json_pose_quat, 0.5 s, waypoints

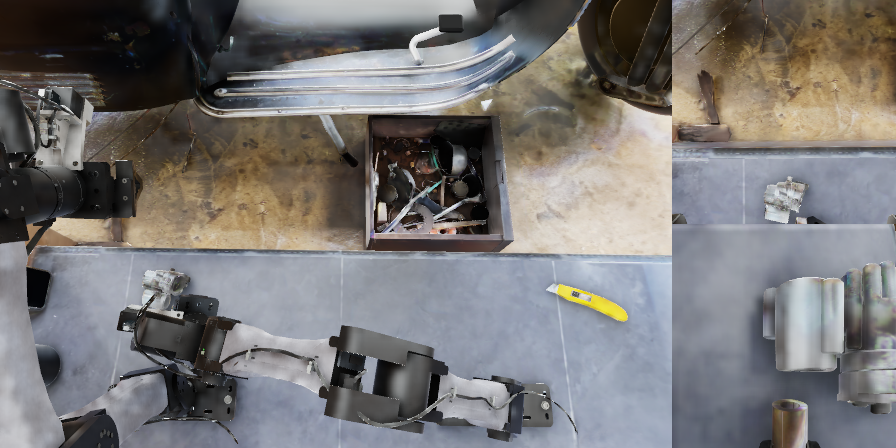R 145 271 27, 37 46 -80, 93 -20 32, 15. L 279 313 307, 46 0 -89, -1 -100 -1, 92. Camera 44 -5 885, 30 1 -95, 2 -100 0
{"right": {"position": [0.145, 0.271, 0.027], "rotation": [0.051, -0.708, -0.632, -0.309], "gripper": 0.015}, "left": {"position": [0.279, 0.313, 0.307], "rotation": [0.002, -0.972, 0.006, -0.235], "gripper": 0.092}}

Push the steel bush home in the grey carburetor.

{"right": {"position": [0.149, 0.272, 0.027], "rotation": [0.045, -0.710, -0.629, -0.315], "gripper": 0.009}}
